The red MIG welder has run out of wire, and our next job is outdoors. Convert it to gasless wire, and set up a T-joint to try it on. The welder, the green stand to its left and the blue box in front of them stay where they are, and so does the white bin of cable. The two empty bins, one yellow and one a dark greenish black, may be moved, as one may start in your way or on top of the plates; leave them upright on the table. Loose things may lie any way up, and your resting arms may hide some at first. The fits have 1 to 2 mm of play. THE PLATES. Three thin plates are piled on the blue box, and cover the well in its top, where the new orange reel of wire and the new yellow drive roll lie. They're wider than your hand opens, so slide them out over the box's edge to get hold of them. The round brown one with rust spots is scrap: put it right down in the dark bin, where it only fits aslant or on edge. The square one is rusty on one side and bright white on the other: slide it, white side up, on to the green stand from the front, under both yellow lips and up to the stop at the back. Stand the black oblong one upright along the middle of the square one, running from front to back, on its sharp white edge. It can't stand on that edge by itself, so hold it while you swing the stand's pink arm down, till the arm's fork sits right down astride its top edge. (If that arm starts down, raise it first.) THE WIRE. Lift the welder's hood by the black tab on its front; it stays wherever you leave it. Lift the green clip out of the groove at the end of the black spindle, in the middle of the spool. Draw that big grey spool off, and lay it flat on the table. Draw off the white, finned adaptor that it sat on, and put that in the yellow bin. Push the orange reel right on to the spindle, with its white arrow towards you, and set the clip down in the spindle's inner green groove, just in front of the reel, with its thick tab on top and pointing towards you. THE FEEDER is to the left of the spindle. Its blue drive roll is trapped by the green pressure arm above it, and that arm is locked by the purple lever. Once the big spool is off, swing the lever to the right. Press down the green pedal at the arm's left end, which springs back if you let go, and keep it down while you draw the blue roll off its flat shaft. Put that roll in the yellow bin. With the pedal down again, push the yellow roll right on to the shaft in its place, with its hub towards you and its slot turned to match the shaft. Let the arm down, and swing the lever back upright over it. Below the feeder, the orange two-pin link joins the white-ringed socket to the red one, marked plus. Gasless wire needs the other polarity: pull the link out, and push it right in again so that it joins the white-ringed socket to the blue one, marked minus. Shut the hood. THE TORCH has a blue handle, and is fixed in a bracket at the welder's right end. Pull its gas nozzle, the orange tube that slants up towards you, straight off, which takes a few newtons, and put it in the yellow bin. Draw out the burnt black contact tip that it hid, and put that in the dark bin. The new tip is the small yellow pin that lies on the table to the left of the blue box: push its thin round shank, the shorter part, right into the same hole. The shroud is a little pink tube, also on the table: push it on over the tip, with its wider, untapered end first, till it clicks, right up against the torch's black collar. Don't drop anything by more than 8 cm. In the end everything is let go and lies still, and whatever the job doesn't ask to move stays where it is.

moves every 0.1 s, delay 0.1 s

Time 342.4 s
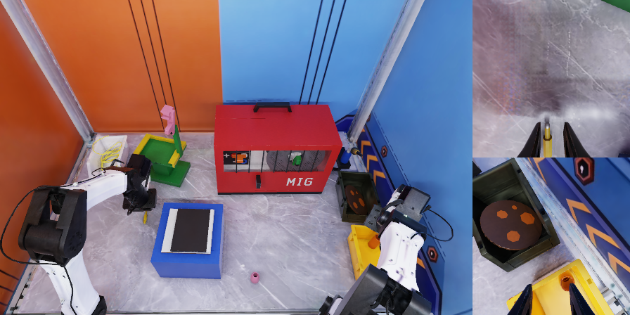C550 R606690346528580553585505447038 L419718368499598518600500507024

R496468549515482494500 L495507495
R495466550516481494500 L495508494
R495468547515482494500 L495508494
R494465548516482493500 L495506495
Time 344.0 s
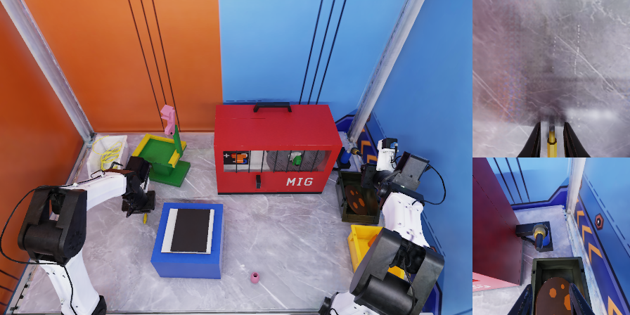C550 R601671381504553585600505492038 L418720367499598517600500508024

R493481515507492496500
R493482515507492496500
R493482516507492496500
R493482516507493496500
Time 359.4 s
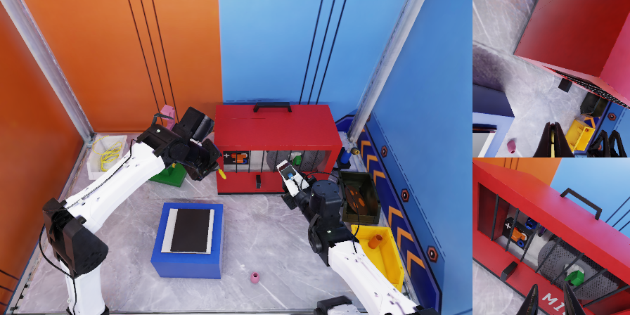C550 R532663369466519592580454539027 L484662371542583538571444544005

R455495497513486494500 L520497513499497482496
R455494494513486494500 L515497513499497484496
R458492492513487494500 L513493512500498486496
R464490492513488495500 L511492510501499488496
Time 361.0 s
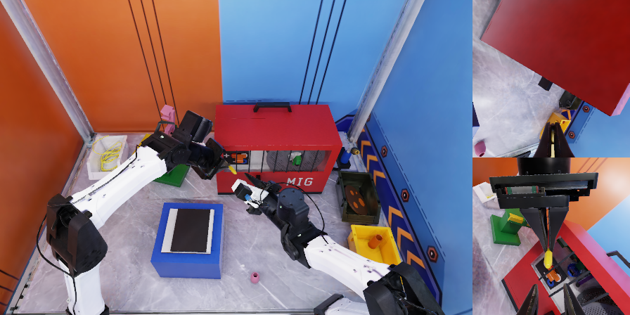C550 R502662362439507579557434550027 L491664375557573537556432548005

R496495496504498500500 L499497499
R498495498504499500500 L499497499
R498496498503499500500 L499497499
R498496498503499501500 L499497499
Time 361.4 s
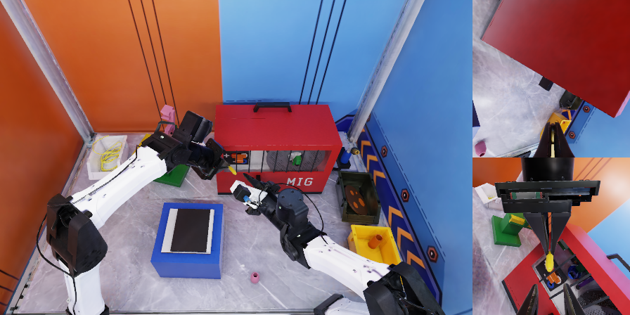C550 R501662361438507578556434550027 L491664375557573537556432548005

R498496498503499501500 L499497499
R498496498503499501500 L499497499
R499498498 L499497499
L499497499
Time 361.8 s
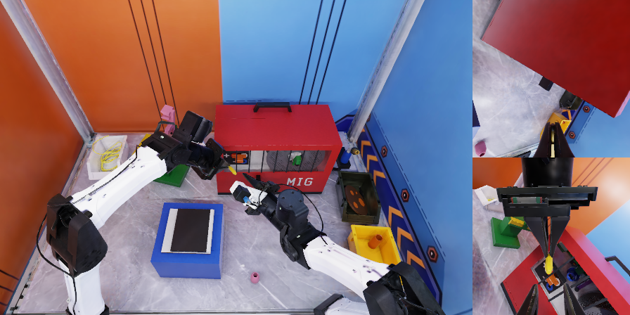C550 R500661361438505578556433549027 L491664375557573537556432548005

L499497499
L499498499
hold
hold
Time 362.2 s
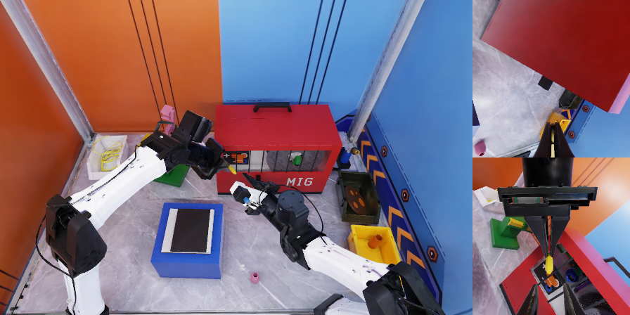C550 R500660361438504578556432548027 L491664375557573537555432548005

hold
hold
hold
R500501500499500500511
R500501500499500500511
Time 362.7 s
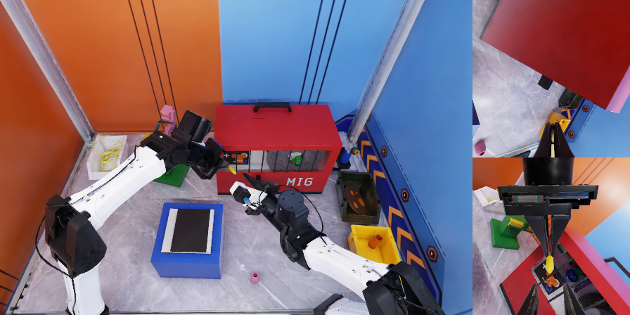C550 R500660361437504578556432548027 L491663375558573537555432548005

R500501500499500500507
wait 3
R496501505
R493501509500499500500
R489500513
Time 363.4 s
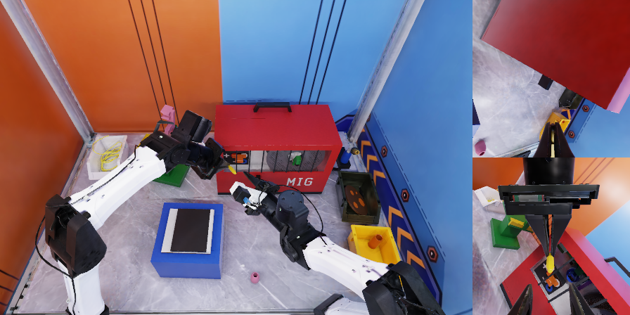C550 R500662361437505578555433549038 L491663375558573537555432548005

R488492516503499501500
R490482512505499503500
R491478511507499504500
R492480510506498504500
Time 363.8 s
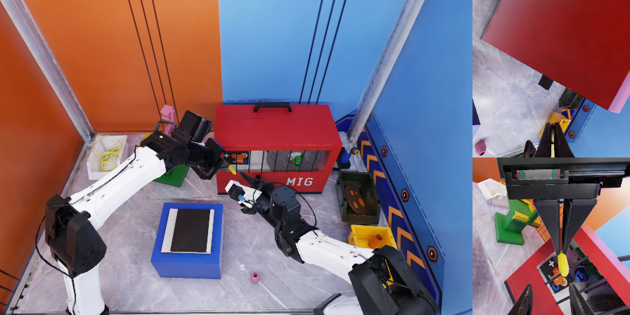C550 R498666364437509577554433552038 L491663375557573537555432548005

R491482511506498503500
R492482509505498503500
R492482508506499503500
R492482509506499503500
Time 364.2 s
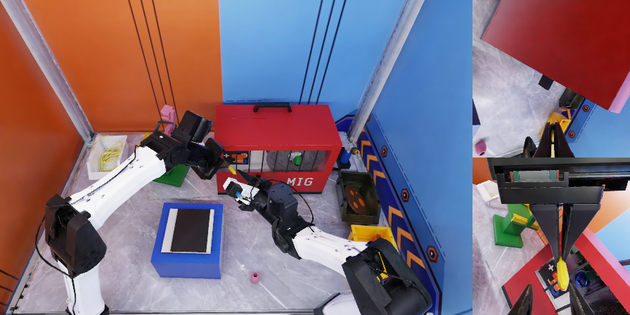C550 R496665366437508577554433551038 L491663375557573537555432548005

R492483510506499503500
R493483509505499503500
R495482506505499503500
R496482504505499503500
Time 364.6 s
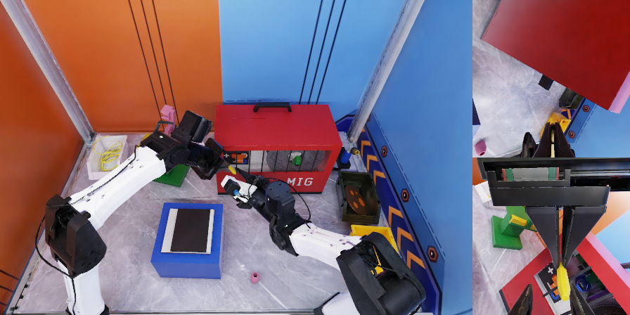C550 R494666368436508577554433551038 L491663375557573537555432548005

R497483503505499502500
R497484503505499502500
R496484503505499502500
R497486503504499502500
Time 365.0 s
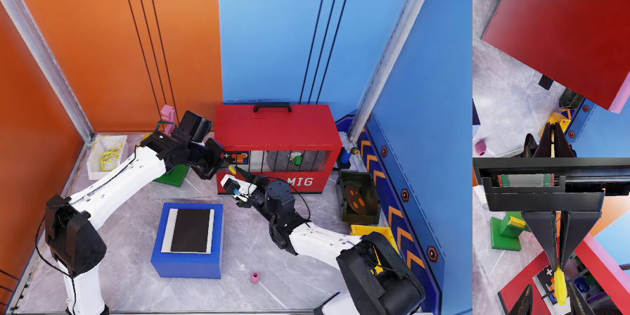C550 R494664369436506577554433550038 L491663375557573537555432548005

R498492502503499501500
R499497500
hold
hold
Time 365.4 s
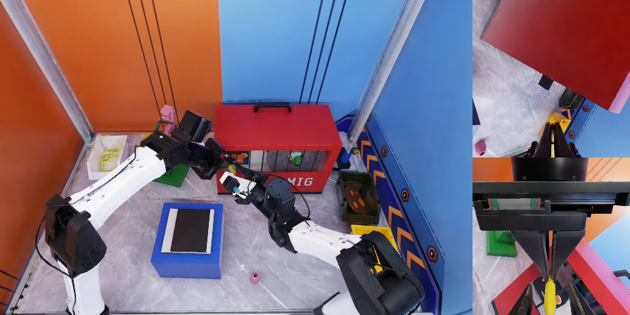C550 R493661369435502576555432549038 L491663375557573537555432548005

R501501501500500500468
R501501500500500500468
R501501500499500500484
hold
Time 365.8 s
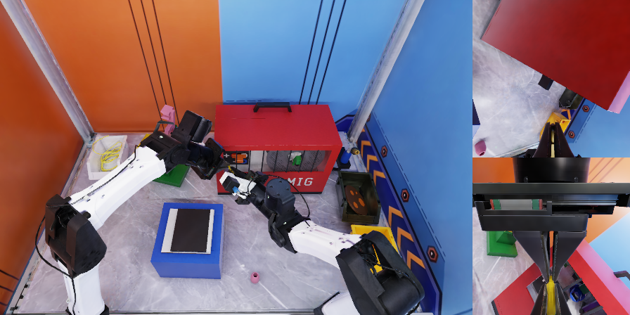C550 R493661369435502576555432549009 L491663375557573537555432548005

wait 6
L500500500500500500524
L500500500500500500524
L500500500500500500518
hold
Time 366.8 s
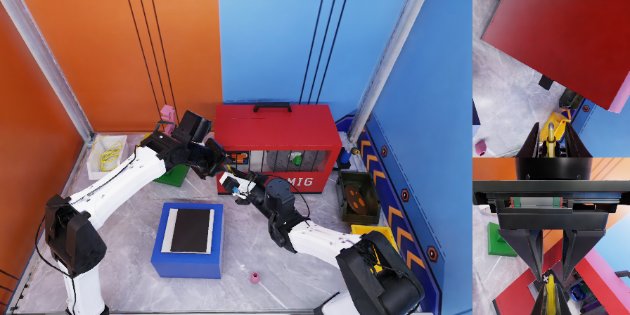C550 R493662369435503576554432549009 L491663375557573537556432548027

hold
R500497500
R510497492 L493491496
R520498485500502501500 L486482491
R533500486496504502500 L478481486499502501500
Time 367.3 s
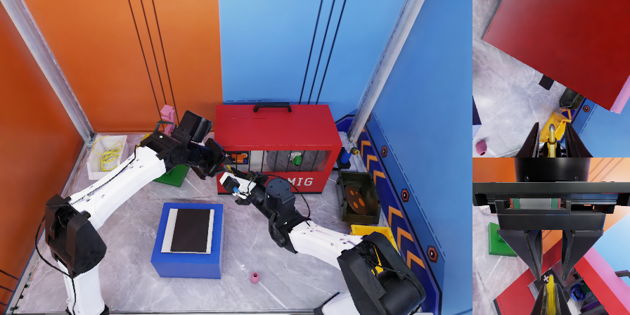C550 R494660368435502576555432549009 L490664374557574536556433549027

R543508493491506503500 L472479483500505501500
R542515501487506502500 L473483482500507501500
R541522503484506502500 L474498480498510502500
R540526503483506503500 L476509479497513502500
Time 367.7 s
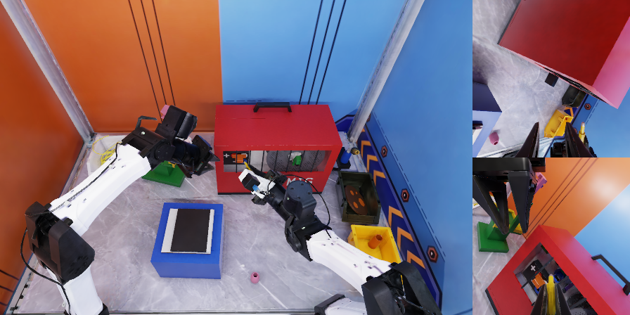C550 R505655366440500580561435546009 L482658372556574537557433548027

R542526504482507503500 L476516478496515502500
R531525502485505503500 L484511482498513501500
R530524501485506503500 L486507481499514499500
R533522501486506504500 L486505478500515498500
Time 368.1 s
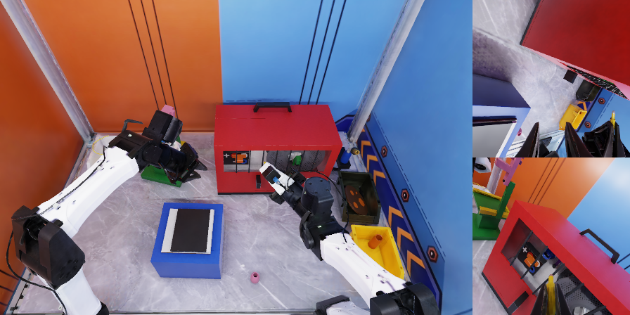C550 R519657369447507585568443547009 L473664368556578529564438545027

R541520502485509504500 L482507476499516498500
R533517501488507503500 L486504480499513498500
R530516500488507504500 L488504479499513496500
R533513501489507505500 L488505476499514495500
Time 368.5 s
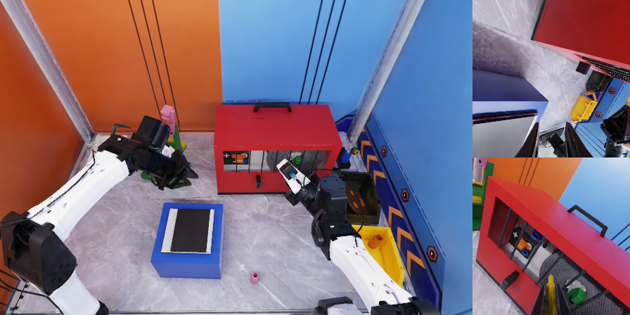C550 R532660370456515588575452545009 L466667362558579521570439537027

R542510502489510506500 L484508473498514495500
R531506502491507504500 L489503479499512495500
R529504501492507505500 L491502478500512494500
R532504501492508505500 L492502476500513492500
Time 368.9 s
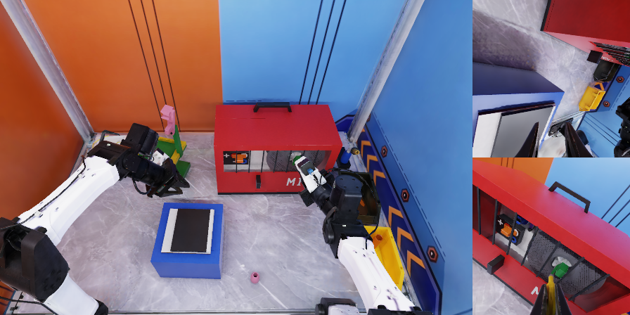C550 R545661371465520591582459540009 L460671357561578515572438531027

R541506500491510506500 L488505472499513492500
R532505500492508505500 L492501478499511492500
R530504500492507506500 L494500477500511491500
R532504501492508507500 L495500475500512490500
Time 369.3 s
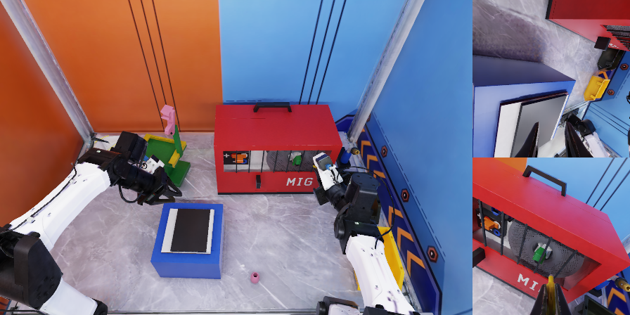C550 R557661371475525594588466533009 L455673351565575509572435524027

R540504501492510508500 L491502471500512489500
R531507502492508507500 L495499477500510490500
R530509503492507508500 L497498476501509489500
R532508504492507509500 L498497475501509488500
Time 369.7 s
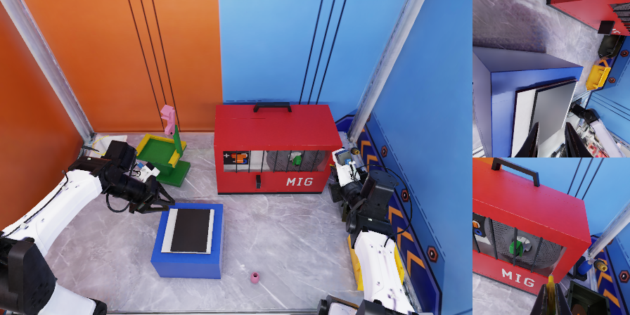C550 R569660371484527595593472524009 L451675346570571505570430518027

R540505505492509510500 L495498472501509487500
R532505504493508508500 L497496478501508488500
R529505507493507510500 L499496478502507487500
R531506509493507511500 L500496476503507486500
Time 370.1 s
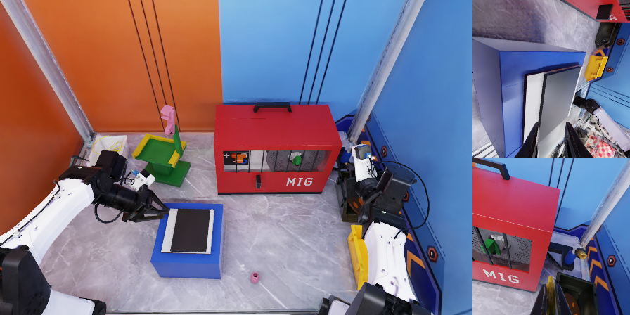C550 R580659373492531595597480515009 L448677340575566503565425512027

R539506513493508513500 L498496473503507485500
R530508509494506510500 L500493481503506487500
R525511514495505510500 L502493480503505485500
R521513518496504510500 L504495479503505484500
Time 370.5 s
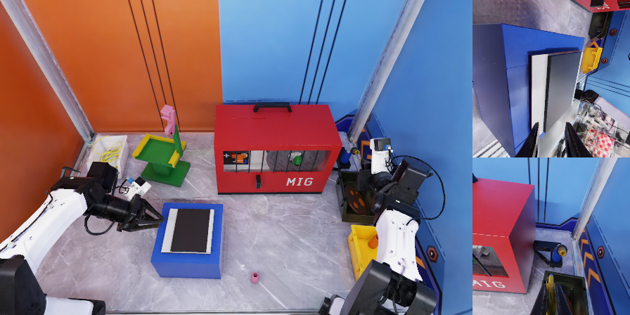C550 R591658376498535594599490506009 L446678334580560502560420506027

R522512520496504509500 L503496479503504485500
R516514520497502507500 L509495486503503487500
R509512519498501504500 L514496491502503489500
R504512518 L516497493501502490500
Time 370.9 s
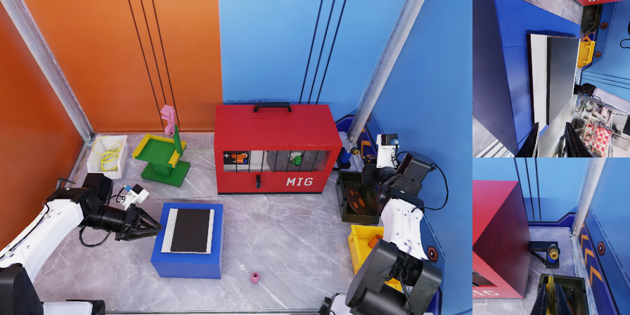C550 R597661382498538592600498503009 L445680329585553503553415501027

R503511517 L516497495500502491500
R503508514 L513496496499502492500
R503506513 L513495498498501493500
R504505513 L513496498497501493500
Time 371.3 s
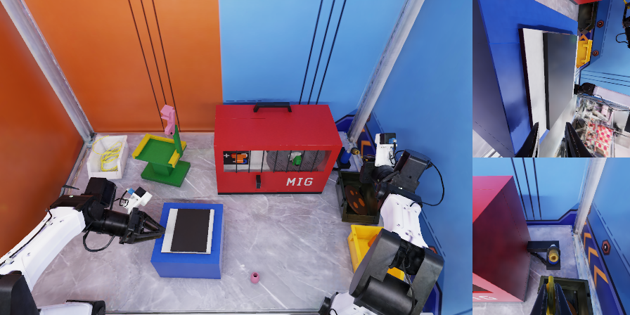C550 R597664385497539592600501503009 L448681328586551503551414498027

R504506513 L514497496496501494500
R504507513 L514497496496501494500
R504508513 L513497497497501494500
R504506511 L511496497497501494500
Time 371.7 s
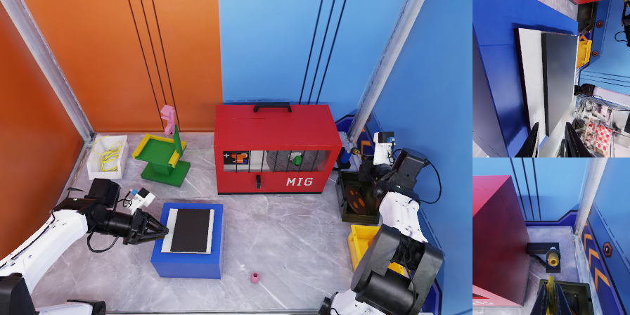C550 R597665387497539592600501503009 L450682328587550504550413498027

R504504508 L509496497497501495500
R504503506 L507494497497501495500
R503503506 L507494496497502495500
R503503506 L506495495496502495500
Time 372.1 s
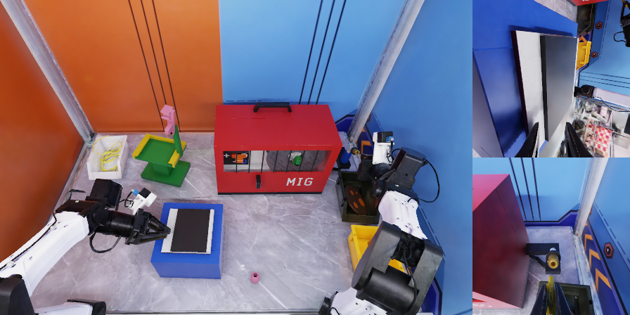C550 R597666388497539592600501503009 L451682329587549505550413498027

R503503506 L506495495496502495500
R503503504 L506495496497502496500
R502502503 L504497497497501497500
L503499498498501498500
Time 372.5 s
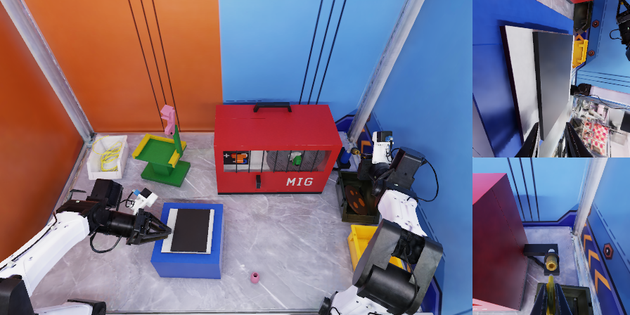C550 R598667389498539592600500502009 L452681328588547503547412498027

hold
hold
hold
hold
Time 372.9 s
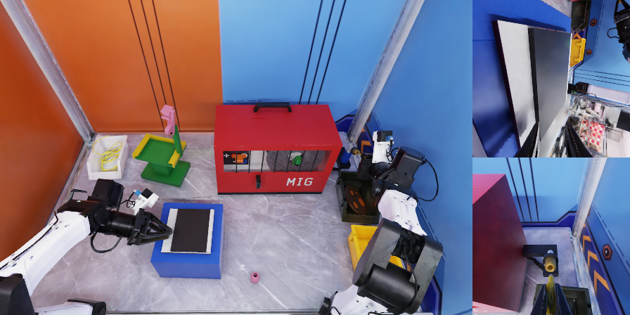C550 R598666390498538592600500502009 L452681327589545502545411499027

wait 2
R500502502500499501500
R500503504
R500504506501498501500
R499503506
R498500504
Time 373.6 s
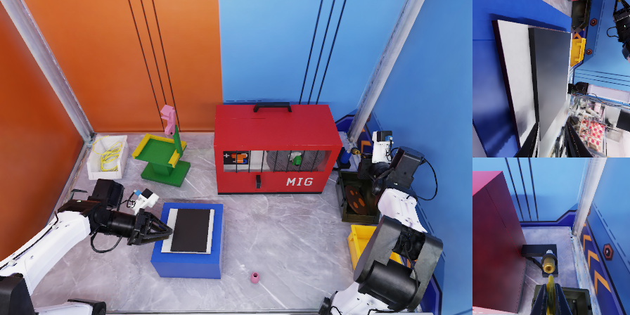C550 R599668391498539592600500502009 L453681327589545502545411499027

R497498502
R497496501
R497497501
R497497501
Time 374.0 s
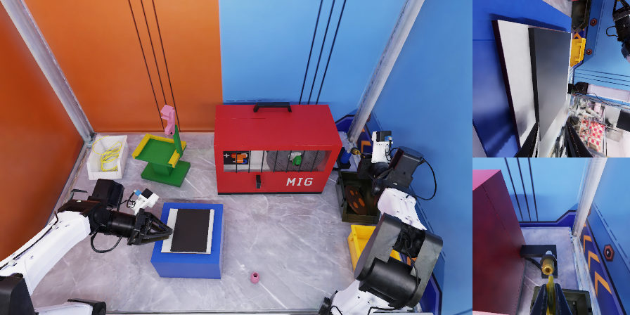C550 R599668392498539592600500502009 L453681327589545502545411499027

R497498501
R497498500
R497499500
hold
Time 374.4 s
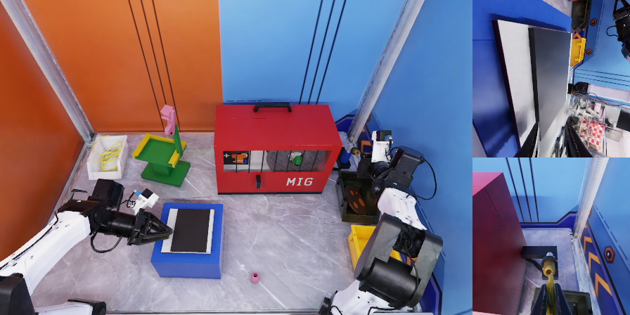C550 R599668392497538593600500503009 L453681327589545502545411499027

hold
hold
hold
hold
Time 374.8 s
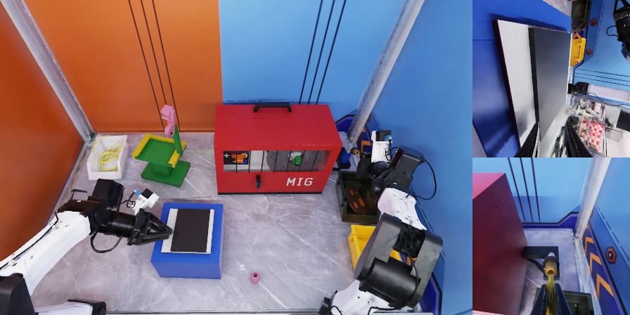C550 R598668392496538593600500504009 L453681327589545502545411499027

R500501501
R500502502
R500502502
R501502502
R502502501
R502502501
R502502501
R502502501
R502501501
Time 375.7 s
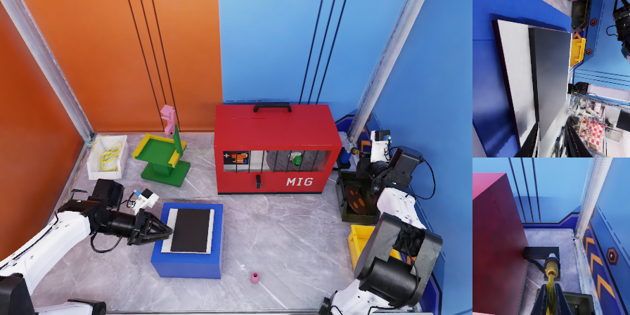C550 R598668392496538593600500504009 L453681327589545502545411499027

R501500500
hold
R501501501
R501502503
R501502503
R501502502
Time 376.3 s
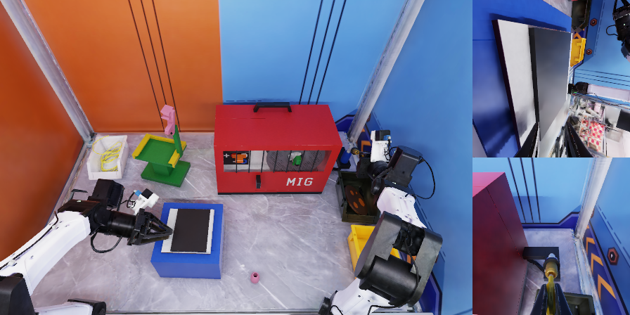C550 R598668393496538593600501504009 L453681327589545502545411499027

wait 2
R501502502
R501503504
R500503504
R501502503
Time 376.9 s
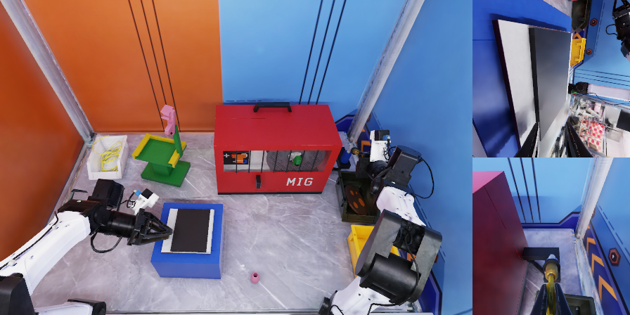C550 R598669394496538593600501504009 L452681327589546502546411499027

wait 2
R501502503
R501504505
R501505507
R500505507
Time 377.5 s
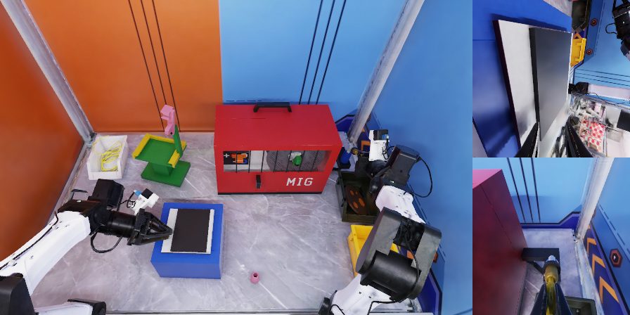C550 R598670395496538593600501504009 L452681327589546502546411499027

R501504507
R501504507
R501503505
R501503503
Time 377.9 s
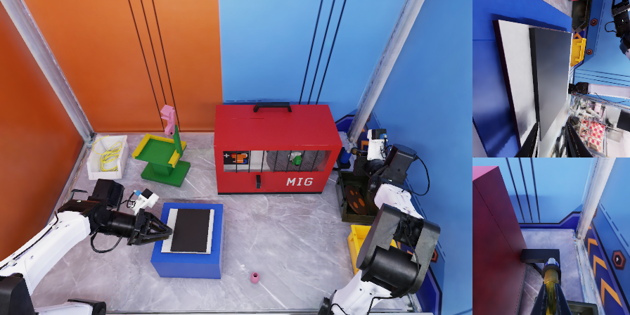C550 R598671397496538593600501504009 L452681327589546502546411499027

R501503503
R501502503
R501503503
R501502503
R501502503
R501502503
R501502503
R501502503
R501503503
R501502503
R501502503
R501502503500500500527
R501502503500500500527
R500502501500500500517
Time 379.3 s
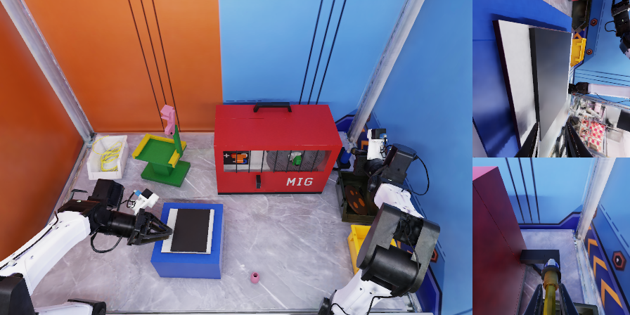C550 R598672398496538593600501504026 L452681327589546502546411499027

R500499498
R500498497
R500498497
R501492488
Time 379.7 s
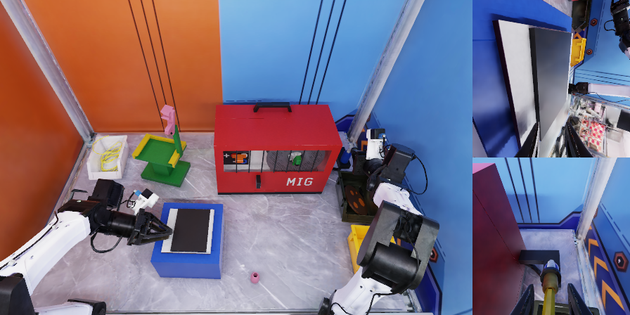C550 R598672399496538593600501504035 L452681327589546502546411499027

R502487479500501500500
R500482471
R499482465
R495488463498497500500
R490496463497495500500
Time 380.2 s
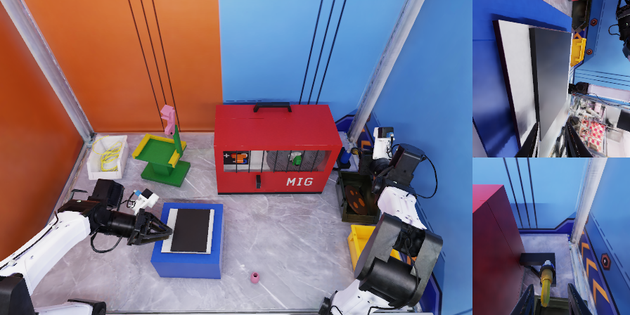C550 R600663392499534594600499502035 L452681327589546502546411499027

R480507468499489496500
R471514473502484492500
R463518479505480488500
R459514483509477485500
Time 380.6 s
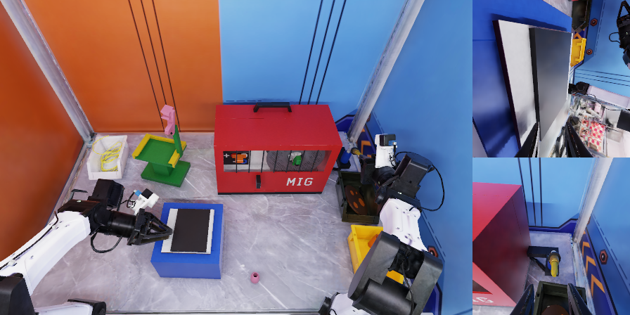C550 R595663383494532594599494509035 L452681327589546502546411499027

R457507485512477483500
R456501486515476482500
R454500487516476482500
R453501487516476481500
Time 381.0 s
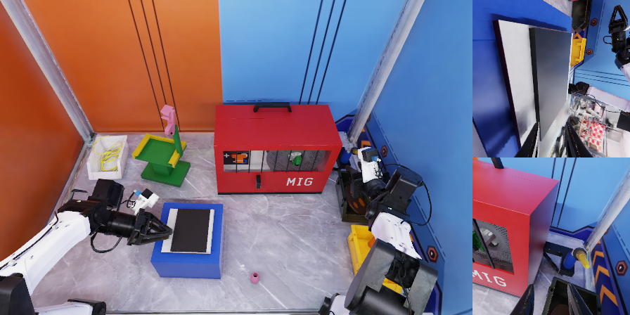C550 R585667379480526595594480526035 L452681327589546502546411499027

R452502486515477481500
R451503485515477482500
R451503484515477482500
R451505483515477483500
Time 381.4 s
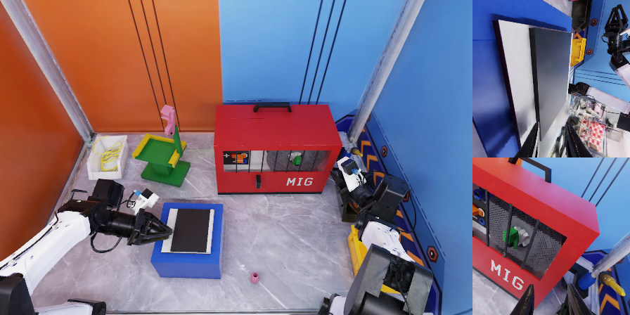C550 R572668376464517592582460540035 L452681327589546502546411499027

R452507481515478483500
R452508480516478483500
R452508479516478484500
R452508478516479484500
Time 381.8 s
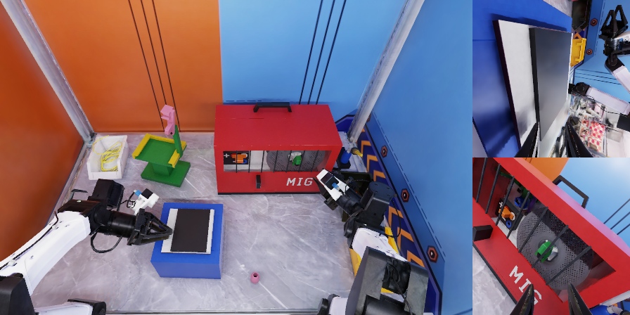C550 R558669372448512584565442549035 L452681327589546502546411499027

R452509476516479485500
R453511475516479485500
R454511474516479486500
R455512473516479486500
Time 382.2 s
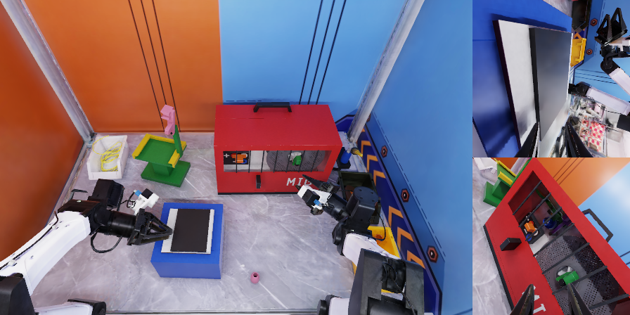C550 R545671367434508575548428550035 L452681327589546502546411499027

R469511479511485491500
R470514478511486491500
R468516477511485491500
R473517480507487493500
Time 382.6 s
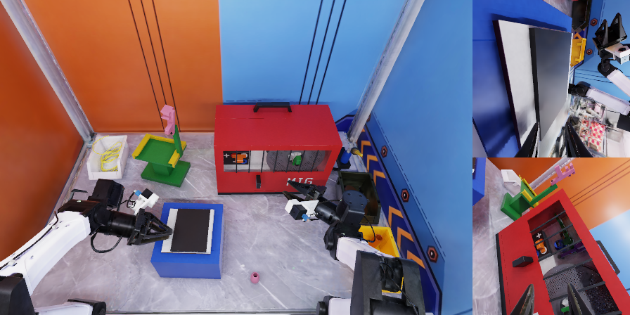C550 R532671360422504563530414542035 L452681327589546502546411499027

R471517477508486493500
R470518475510485492500
R476518478507488493500
R472519475508486493500
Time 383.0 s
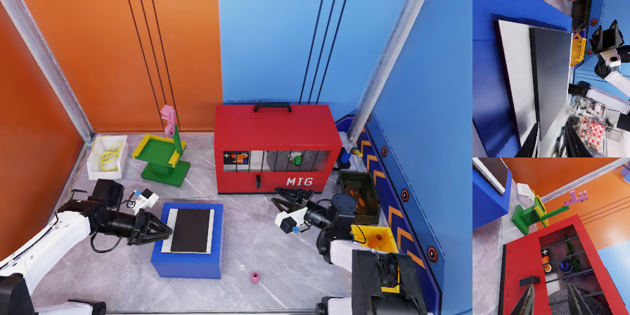C550 R523673355414503552517408535035 L452681327589546502546411499027

R471519473510485493500
R476519477508488494500
R474520473509486494500
R474519471511486493500
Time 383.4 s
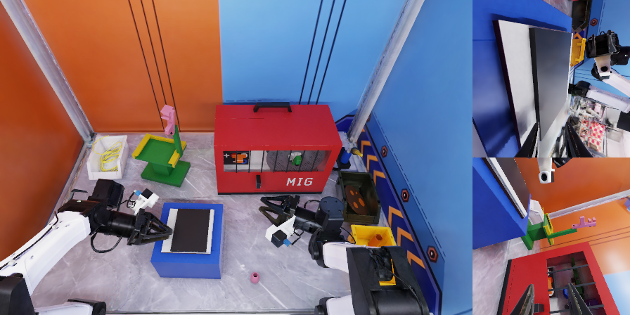C550 R515676349409503541509404527035 L452681327589546502546411499027

R478518475508488494500
R476519471509486494500
R476521469510485494500
R481521473507488495500
